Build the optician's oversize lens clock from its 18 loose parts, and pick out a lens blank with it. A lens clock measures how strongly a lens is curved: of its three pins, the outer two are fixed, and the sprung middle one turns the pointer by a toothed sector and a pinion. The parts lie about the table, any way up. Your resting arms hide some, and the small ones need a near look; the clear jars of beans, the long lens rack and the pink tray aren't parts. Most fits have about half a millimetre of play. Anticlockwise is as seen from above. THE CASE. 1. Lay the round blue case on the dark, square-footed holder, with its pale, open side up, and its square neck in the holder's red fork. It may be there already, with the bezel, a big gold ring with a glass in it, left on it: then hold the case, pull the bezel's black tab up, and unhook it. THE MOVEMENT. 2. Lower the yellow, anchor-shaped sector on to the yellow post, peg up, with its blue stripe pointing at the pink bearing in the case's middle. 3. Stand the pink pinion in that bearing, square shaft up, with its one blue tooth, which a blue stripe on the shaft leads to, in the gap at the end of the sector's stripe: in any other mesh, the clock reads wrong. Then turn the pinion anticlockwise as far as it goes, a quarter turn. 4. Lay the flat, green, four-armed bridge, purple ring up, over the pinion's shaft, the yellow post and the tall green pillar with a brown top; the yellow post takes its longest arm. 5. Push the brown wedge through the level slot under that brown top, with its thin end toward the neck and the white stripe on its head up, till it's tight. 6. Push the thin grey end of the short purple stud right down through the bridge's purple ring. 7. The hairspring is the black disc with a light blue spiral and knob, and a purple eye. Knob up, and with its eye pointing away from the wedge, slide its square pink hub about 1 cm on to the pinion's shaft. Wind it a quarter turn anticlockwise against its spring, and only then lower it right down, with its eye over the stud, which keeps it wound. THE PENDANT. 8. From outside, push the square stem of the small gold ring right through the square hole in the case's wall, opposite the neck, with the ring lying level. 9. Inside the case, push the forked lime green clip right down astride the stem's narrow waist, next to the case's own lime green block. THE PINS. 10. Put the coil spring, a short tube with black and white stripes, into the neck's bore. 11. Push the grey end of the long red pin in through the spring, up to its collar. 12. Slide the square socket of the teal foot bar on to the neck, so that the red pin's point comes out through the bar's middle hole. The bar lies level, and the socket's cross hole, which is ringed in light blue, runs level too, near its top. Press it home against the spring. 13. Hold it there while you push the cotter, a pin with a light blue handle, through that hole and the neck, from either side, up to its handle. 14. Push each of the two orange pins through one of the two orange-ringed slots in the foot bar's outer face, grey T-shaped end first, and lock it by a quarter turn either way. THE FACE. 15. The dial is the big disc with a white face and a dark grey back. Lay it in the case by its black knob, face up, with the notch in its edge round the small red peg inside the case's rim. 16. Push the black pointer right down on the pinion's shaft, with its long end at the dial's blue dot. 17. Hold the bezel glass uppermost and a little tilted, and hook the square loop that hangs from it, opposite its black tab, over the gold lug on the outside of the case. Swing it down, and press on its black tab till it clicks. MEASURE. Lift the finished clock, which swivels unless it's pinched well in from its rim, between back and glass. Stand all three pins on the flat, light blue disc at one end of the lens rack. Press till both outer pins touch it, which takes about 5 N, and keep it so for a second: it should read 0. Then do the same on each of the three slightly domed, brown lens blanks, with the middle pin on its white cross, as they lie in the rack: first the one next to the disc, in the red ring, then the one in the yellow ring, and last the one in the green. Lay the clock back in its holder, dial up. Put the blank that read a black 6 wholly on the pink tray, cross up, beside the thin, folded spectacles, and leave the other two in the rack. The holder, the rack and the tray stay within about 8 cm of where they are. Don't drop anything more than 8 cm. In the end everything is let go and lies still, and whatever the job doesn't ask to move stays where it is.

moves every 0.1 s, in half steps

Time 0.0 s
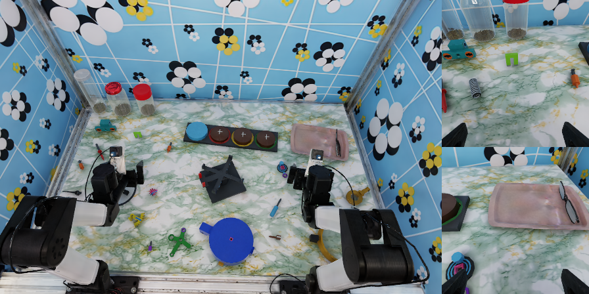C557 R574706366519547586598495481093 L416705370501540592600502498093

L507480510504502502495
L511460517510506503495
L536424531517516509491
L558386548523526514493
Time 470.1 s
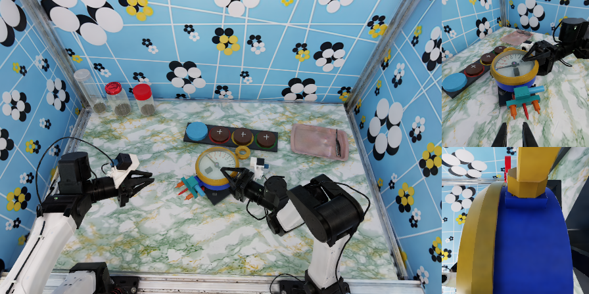C557 R499695353417506555505600496058 L450669336584533542545500411015

R500504502
R500510502
R500514502502500502490
R500518502
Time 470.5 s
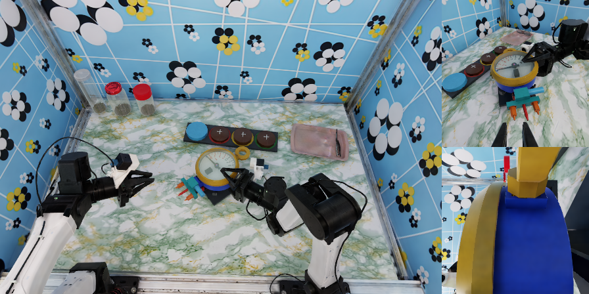C557 R499697353417507555506600496058 L450669336584533542545500411015

R500514502
R498502500506500504490
R498502500
hold
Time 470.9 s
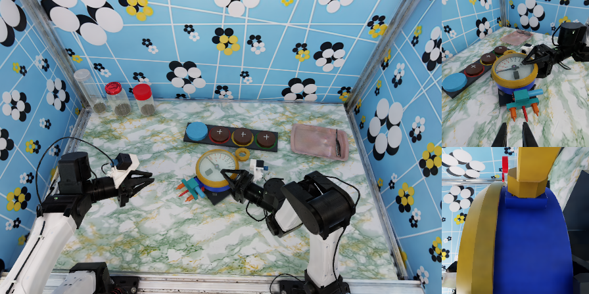C557 R499698353417506555505600497058 L450669336584533542545500411015

hold
hold
hold
hold
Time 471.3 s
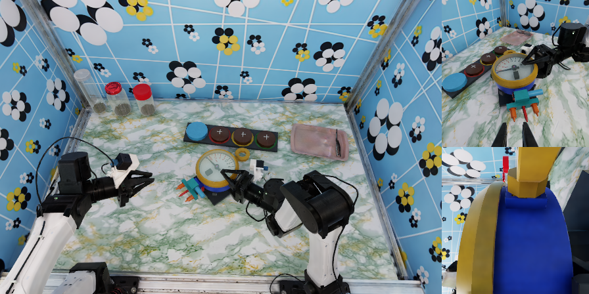C557 R499699353417506555505600498058 L450669336584533542545500411015

hold
hold
hold
hold
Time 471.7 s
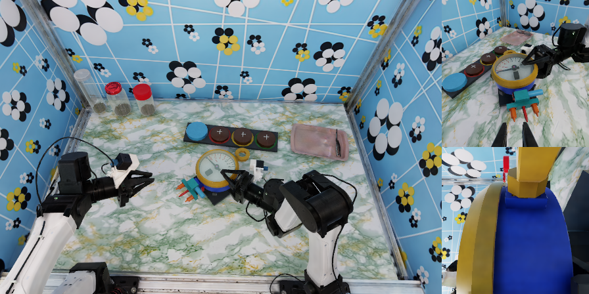C557 R499699353417505555505600498058 L450669336584533542545500411015

R500498502500500500534
R500498502500500500534
R500498502500500500529
R502504498
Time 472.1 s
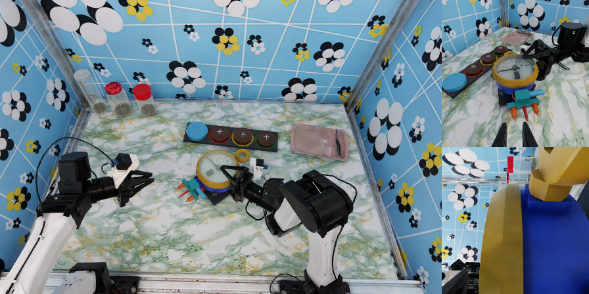C557 R498697354416503555504600500090 L450669336584533542545500411015

R502510498
R502512496494500496500
R502512496494500496500
R502512496494500496500
R502514498494500496500
R502514498494500496500
R502512498494500496500
R502512498494500496500
R502512498494500496500
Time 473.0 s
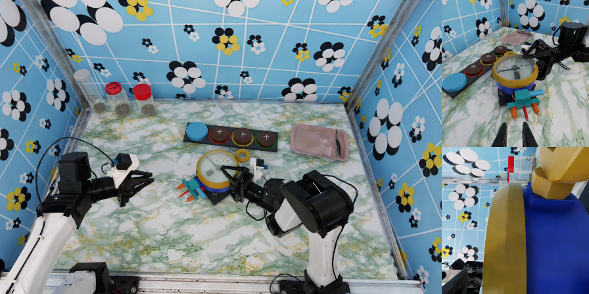C557 R498696353416502555503600501090 L450669336584533542545500411015

R500514500494500496500
R500516500494500496500
R500516500494500496500
R500516500494500496500
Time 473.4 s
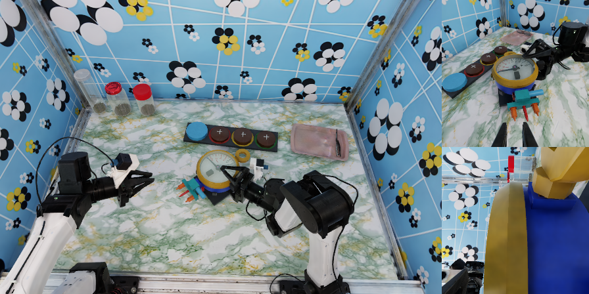C557 R498697353416503555504600500090 L450669336584533542545500411015

R500514500494500496500
R500510500
R500506500
hold
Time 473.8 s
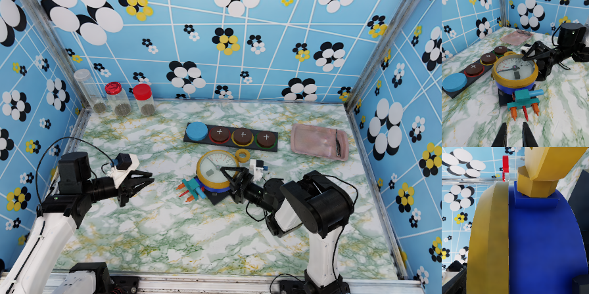C557 R498699353416506555505600497090 L450669336584533542545500411015

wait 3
R514498495
R527498488500504498500
R539498483498506498500
R543492485500508498500
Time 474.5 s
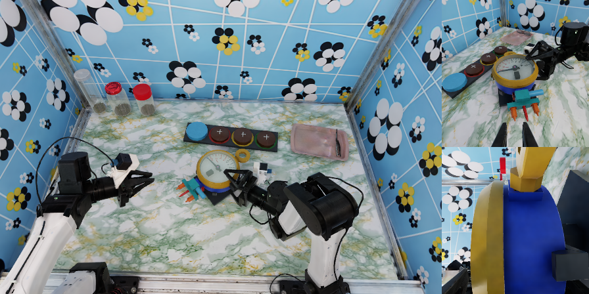C557 R502699351417508556506600496090 L450669336584533542545500411015

R545490485500508498500
R549494482498506496500
R553492480496506494500
R554492478496506494500
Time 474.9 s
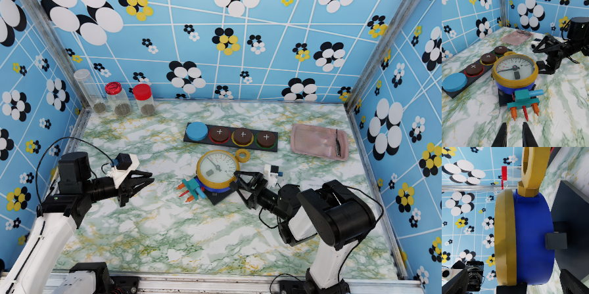C557 R511696348420509560508600495090 L450669336584533542545500411015

R555476490496504494500
R556464502494502496500
R556450528493502492500
R552448544491500489500
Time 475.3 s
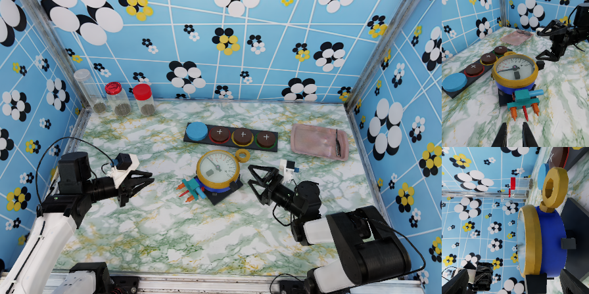C557 R520688349423507563508600498090 L450669336584533542545500411015

R534470582486504475500
R522494609483508463500
R516522625478510450500
R520540635477514440500
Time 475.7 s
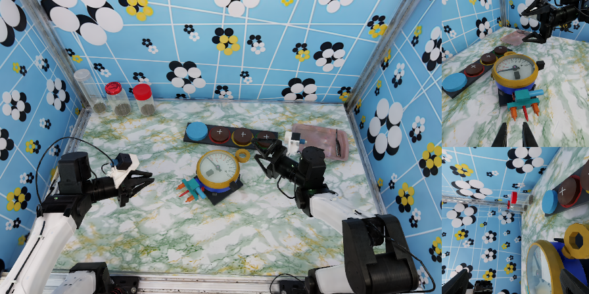C557 R523675368427517566524597501090 L450669336584533542545500411015

R530554632476516428500
R535560624478514419500
R538568603476508416500
R543574585475502414500
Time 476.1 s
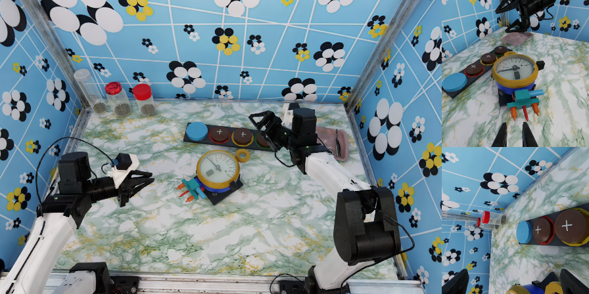C557 R527675388440539569551586496090 L450669336584533542545500411015

R541586563471494414500
R540590545469488414500
R540594529468482416500
R541594515466478418500
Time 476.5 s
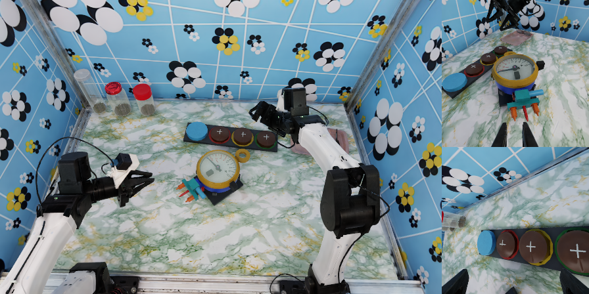C557 R532682402460567563583556493090 L450669336584533542545500411015

R544594503464474421500
R544594493464470423500
R545594481462466427500
R546592472460462429500
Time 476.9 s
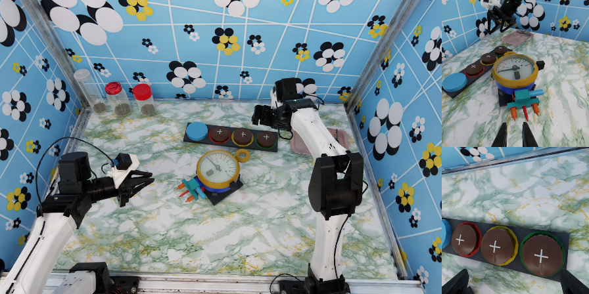C557 R537691405476583551596528500090 L450669336584533542545500411015

R540592471463468441500
R532592470468472452500
R522584470475482468500
R512574479482490479500
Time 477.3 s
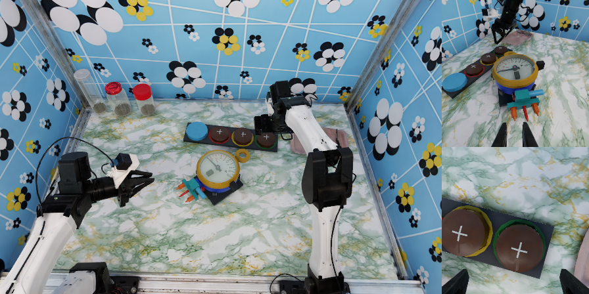C557 R542701402490592538599505512090 L450669336584533542545500411015

R507554487489496487500
R503546490491498491500
R500538494493500492500
R498534496494500494500
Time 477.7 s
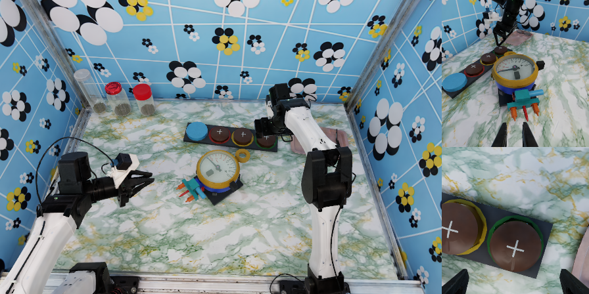C557 R543704401493593536599502514090 L450669336584533542545500411015

R498532496494500494500
R498532496494500496500
R498528496494502496500
R500520496
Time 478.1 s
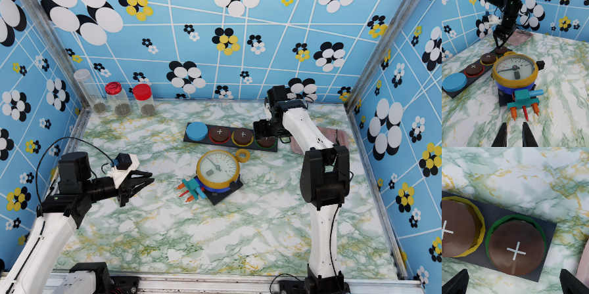C557 R542706401494594534599501515090 L450669336584533542545500411015

R502510498
R502500498
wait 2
R500514504
R501526510
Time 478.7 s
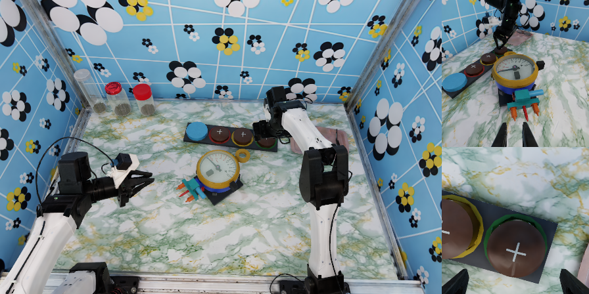C557 R542708401495594534599500515090 L450669336584533542545500411015

R499530512
R499532512
R499524514
R499516514
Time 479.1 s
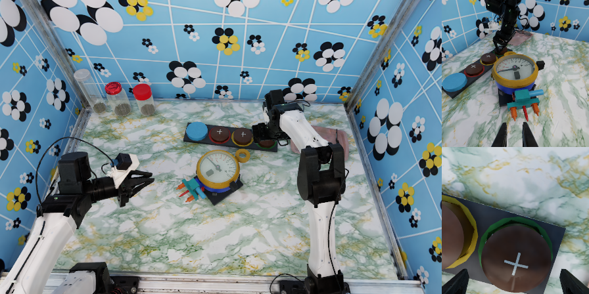C557 R542713402495595532599500515090 L450669336584533542545500411015

R499514514
R499512514
R499514514
R501516514
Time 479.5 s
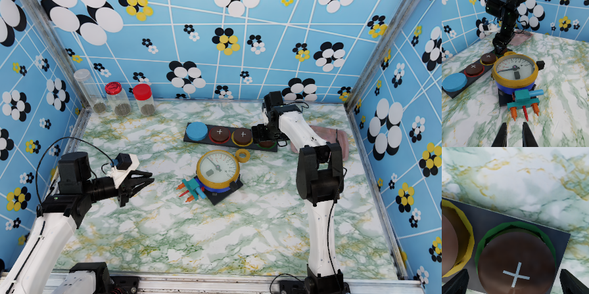C557 R542716403495595532599500515090 L450669336584533542545500411015

R501510512
R501502510
R501498510
R501496508
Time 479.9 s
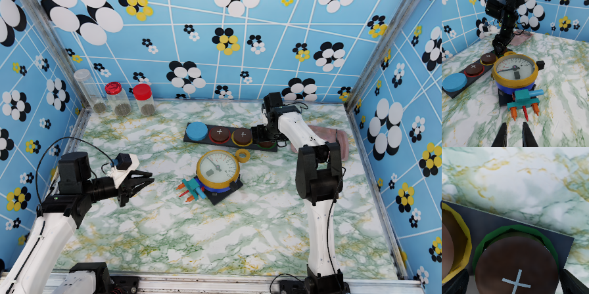C557 R542717403495595532599500515090 L450669336584533542545500411015

R501496508
R501498508
R500498506
R500496506
R500494506
R500494504
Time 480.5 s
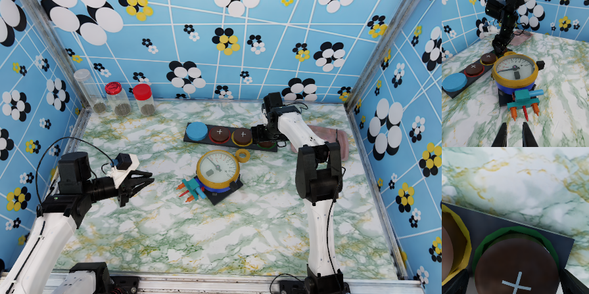C557 R542717404495594533599500514090 L450669336584533542545500411015

R502494504
R500496502
hold
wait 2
R500500500500500502460
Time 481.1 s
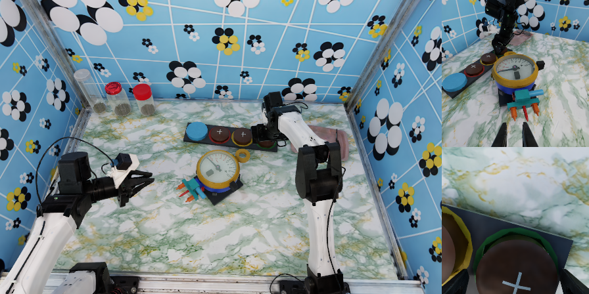C557 R542717404495594533599500514082 L450669336584533542545500411015

R500500500500500502460
R498500500500500502460
R498500500500500502460
R498500500500500502460
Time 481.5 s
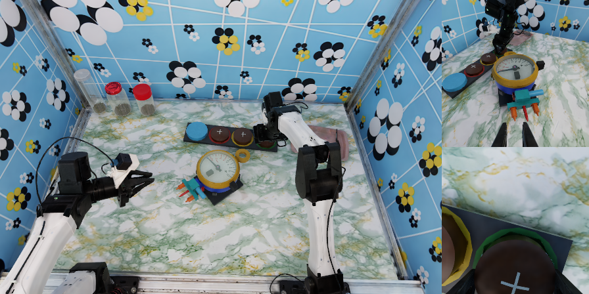C557 R542717404495594533599500514074 L450669336584533542545500411015

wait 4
R500478500
R500456498
R512434499500502500490
R526418498500504500490
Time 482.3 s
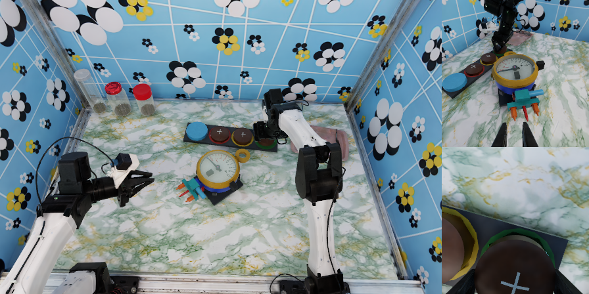C557 R542713405494594534599501514074 L450669336584533542545500411015

R574434494498514498490
R618454489498524498490
R655470486496532496490
R672468487500536496490
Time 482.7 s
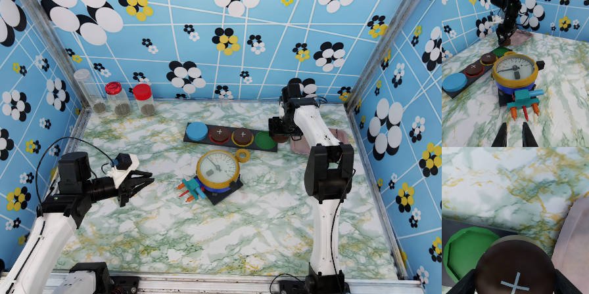C557 R555710406497595532600502504074 L450669336584533542545500411015

R666462489502534498490
R654462490504532498490
R626466492504526498490
R602470496504522496490
